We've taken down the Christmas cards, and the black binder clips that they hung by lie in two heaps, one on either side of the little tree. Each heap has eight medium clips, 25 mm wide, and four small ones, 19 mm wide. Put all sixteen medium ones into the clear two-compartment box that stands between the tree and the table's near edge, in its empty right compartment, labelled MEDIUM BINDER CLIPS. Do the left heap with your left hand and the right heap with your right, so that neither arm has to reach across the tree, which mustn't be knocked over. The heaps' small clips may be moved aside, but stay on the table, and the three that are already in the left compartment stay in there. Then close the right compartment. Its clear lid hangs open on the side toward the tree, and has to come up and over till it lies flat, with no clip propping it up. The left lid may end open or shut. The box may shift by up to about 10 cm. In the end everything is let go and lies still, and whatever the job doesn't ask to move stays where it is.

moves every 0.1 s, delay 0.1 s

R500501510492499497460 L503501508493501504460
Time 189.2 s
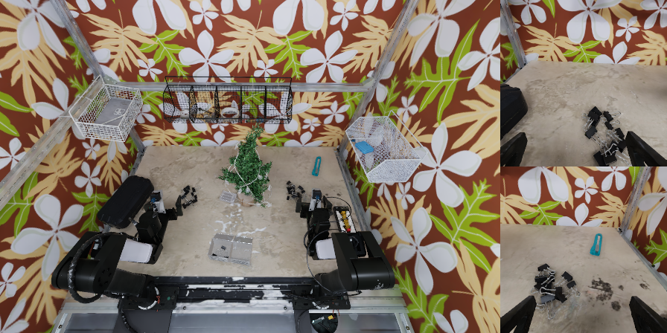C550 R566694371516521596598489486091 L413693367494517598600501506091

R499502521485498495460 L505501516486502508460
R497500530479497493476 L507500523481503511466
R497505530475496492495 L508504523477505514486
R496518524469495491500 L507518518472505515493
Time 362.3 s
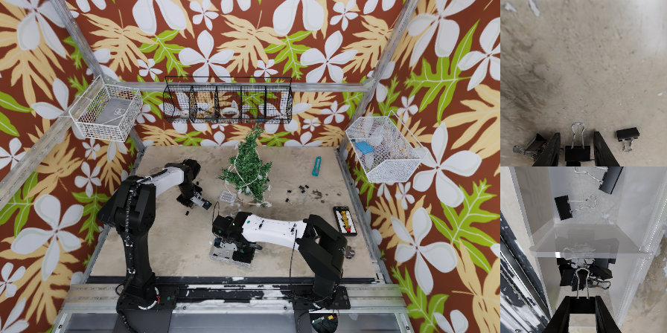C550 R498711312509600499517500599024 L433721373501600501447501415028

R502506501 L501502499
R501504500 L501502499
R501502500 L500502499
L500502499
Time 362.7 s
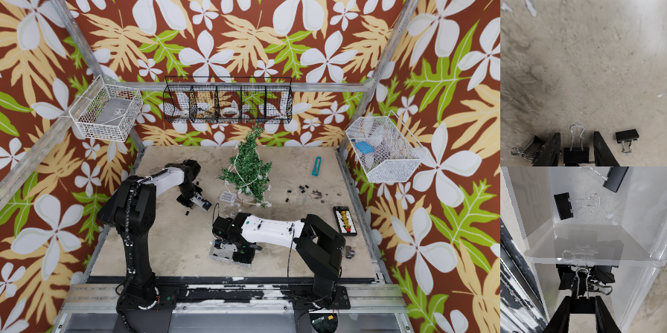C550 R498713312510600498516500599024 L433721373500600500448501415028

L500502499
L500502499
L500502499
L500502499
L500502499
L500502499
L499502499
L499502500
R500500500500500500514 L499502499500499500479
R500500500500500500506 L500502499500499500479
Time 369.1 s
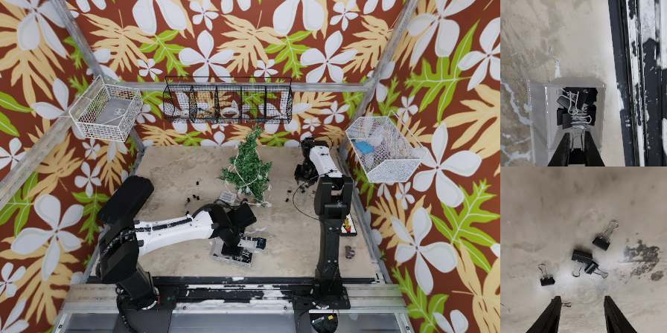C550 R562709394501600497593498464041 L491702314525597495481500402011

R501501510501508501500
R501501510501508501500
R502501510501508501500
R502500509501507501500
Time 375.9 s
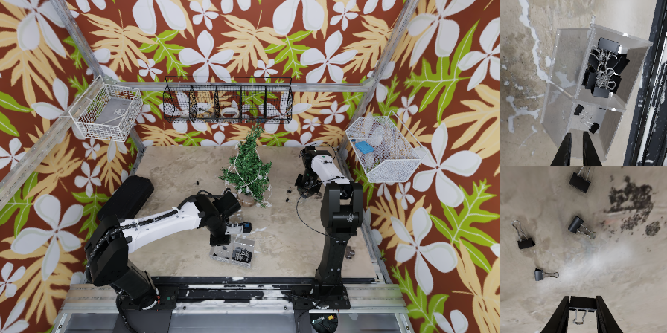C550 R560706376502600496591497459025 L476700324519598500506499400006

R493490474506497495490 L468494520501485502500
R492490473506497495490 L467494519501486502500
R491491474506497495490 L467494519502486502500
R491491473506497495490 L467494519502486502500
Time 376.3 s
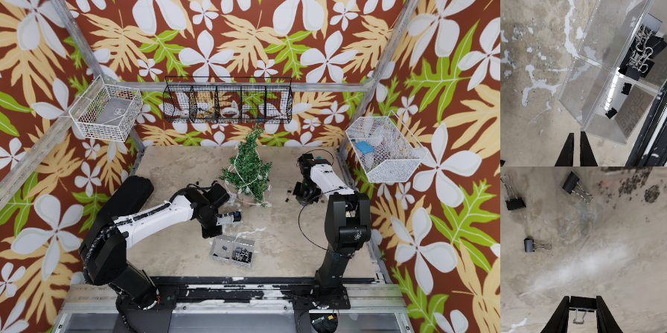C550 R557704365505600499593495463025 L467701332516599502521499402003

R490492473505498496490 L468495519501486502500
R490492473505498496490 L468495519501486502500
R488493472505498496490 L469496520501487502500
R487494471505498495490 L469497520501487503500
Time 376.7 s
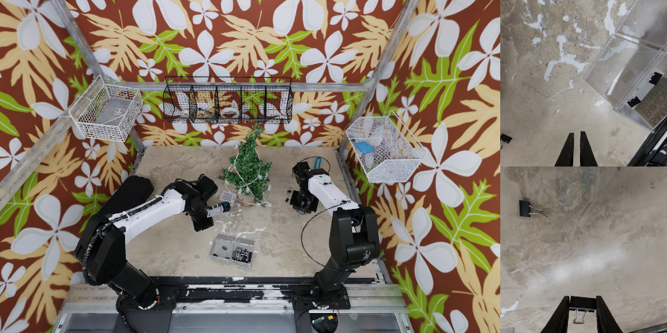C550 R553703354507600502594494466025 L456701339513599504536499407003

R486494471505499495490 L470498521500487503500
R487494472505499495490 L471499522500487503500
R486494473504500495490 L473499525500487503500
R486494472504500495490 L474499527500487503500
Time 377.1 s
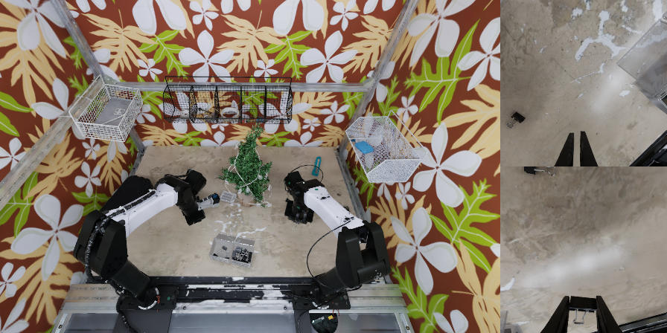C550 R547701343509599506595493471025 L446702345510599504550499413003

R485495470503500495490 L475498528500487503500
R486496468503501495490 L476499529500487503500
R486496469503501495490 L477499529500486503500
R486496470503502495490 L478499530500486503500
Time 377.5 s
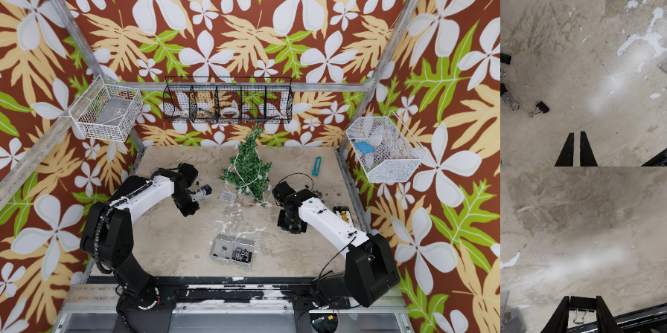C550 R539700334510599509596492475025 L438703354506600504561499421003

R486495471502502494490 L480500531499485503500
R486495472503502494490 L482501532499485503500
R485495473503502494490 L484501532498485503500
R484495475504502495490 L485502531498485503500
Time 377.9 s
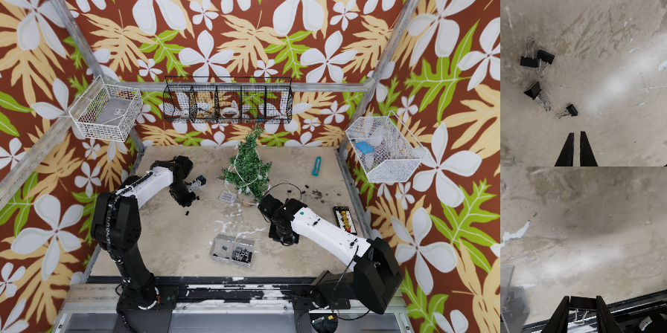C550 R531699324512599511597491478025 L432705365503600503571500430003

R483495478504503495490 L486506530498483503500
R481494481504503495490 L487511528497481503500
R477493486504503495490 L490510519497484503500
R473493489505502495490 L493507512498487503500
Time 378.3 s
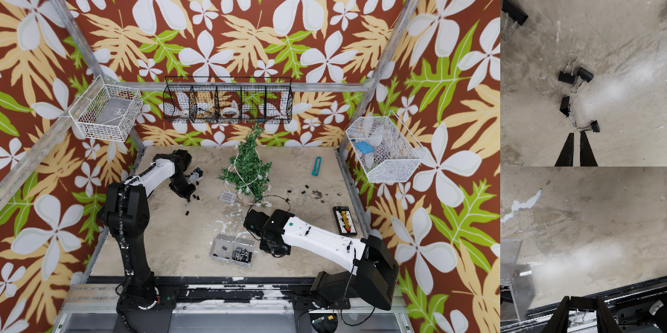C550 R523699315514598512597488481025 L428709375501600501581500441003

R472493494505502495490 L495500504499491502500
R472494498506501495490 L497496503500494501500
R472494505506501495490 L498495503500496501500
R471495509506500495490 L498496502500497501500
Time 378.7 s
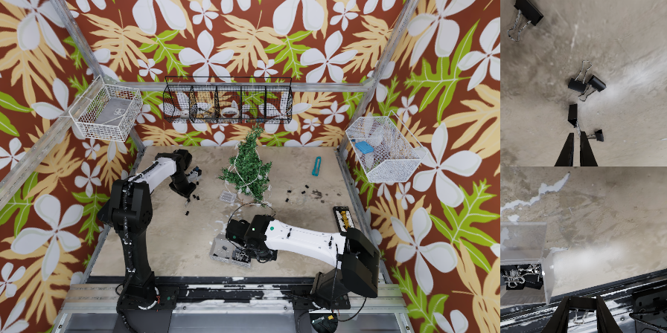C550 R512698312516598514597487482025 L427711377500600500585500447003

R482495509505500496490 L498497501
R485498509505500496490 L498497501
R487500509505499496490 L498497501
R484501510505498495490 L499498501
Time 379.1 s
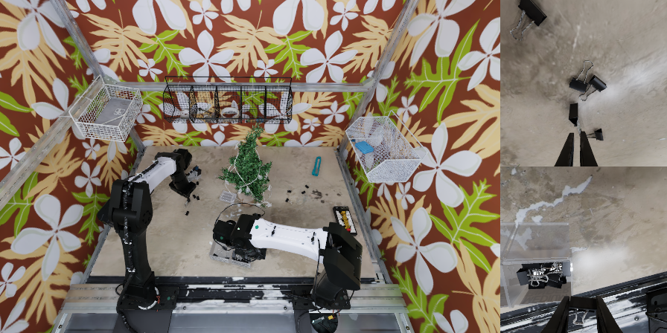C550 R504698313517597516597486482025 L427710377500600500586500448003

R489501508504498496490
R492500507504499497490
R493500507504499497490
R491500508505499497490
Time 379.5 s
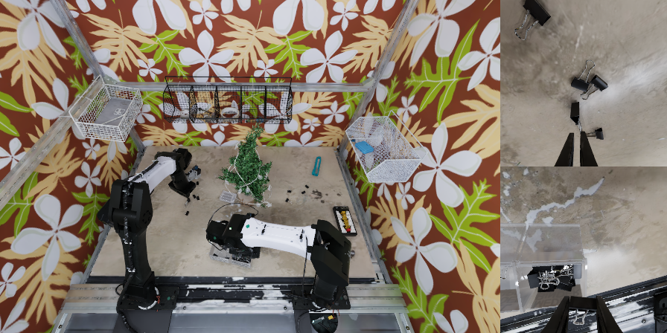C550 R500700314519597517597484483025 L427710377500600500586500449003

R491501508505498497490
R492501507505498497490
R491501508504498498490
R490501508504499498490
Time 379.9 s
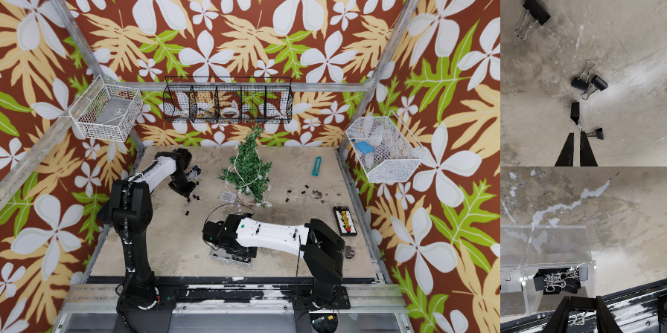C550 R497701315520596518597483483025 L427710377499600499586500449003

R492500507504499498490
R495499506504499499490
R497498506504499499490
R498497505504499499490
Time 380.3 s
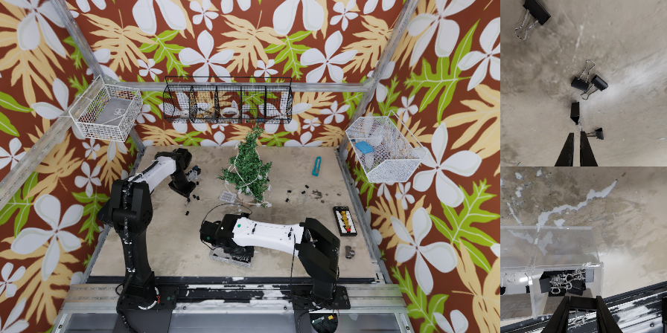C550 R496702316520596518597482483025 L427710377499600499586500449003

R498497505504499498490
R498497505504499498490
R499498504503499498490
R502500502
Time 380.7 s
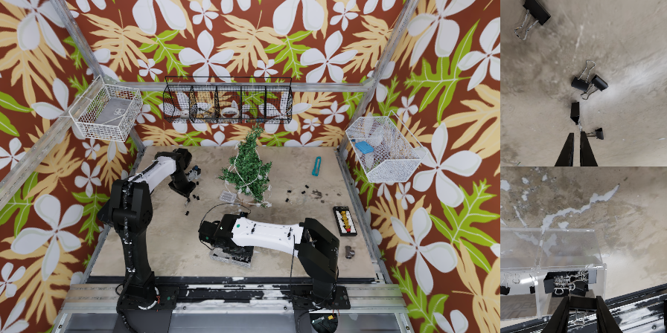C550 R494701317520596520597483484025 L427710377499600499586500449003

R503500501
R502500500
R502500499
hold
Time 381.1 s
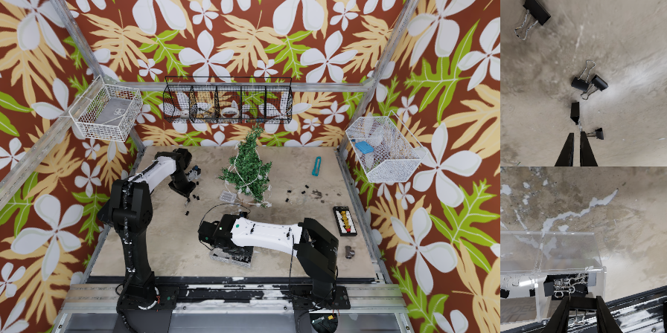C550 R495701317521595522597482484025 L427710377499600499586500449003

hold
hold
hold
hold
R500508501500499501490 L506501495500500500496
